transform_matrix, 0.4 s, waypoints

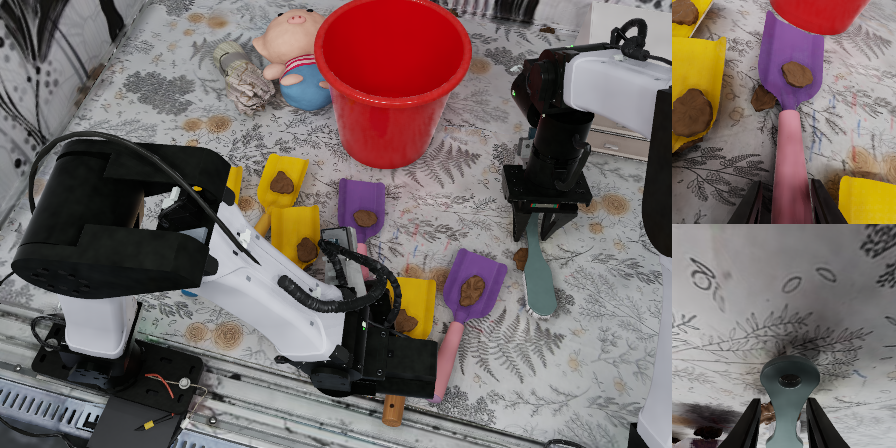R 317 -160 20, -28 -6 -96, 19 -98 0, 34. L 177 49 18, 79 7 -61, 25 -94 22, 34. Camera -148 -19 729, 49 14 -86, 26 -97 -1
right matrix: 0.942 0.191 -0.277 0.317 0.182 -0.982 -0.056 -0.160 -0.283 0.002 -0.959 0.020; gripper: 0.034
left matrix: 0.558 0.252 0.790 0.177 0.329 -0.942 0.068 0.049 0.762 0.222 -0.609 0.018; gripper: 0.034

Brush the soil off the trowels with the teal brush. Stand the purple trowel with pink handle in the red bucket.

right matrix: 0.943 0.191 -0.273 0.316 0.183 -0.982 -0.054 -0.159 -0.278 0.001 -0.961 0.014; gripper: 0.000
left matrix: 0.567 0.258 0.783 0.179 0.340 -0.938 0.063 0.052 0.751 0.230 -0.619 0.013; gripper: 0.000
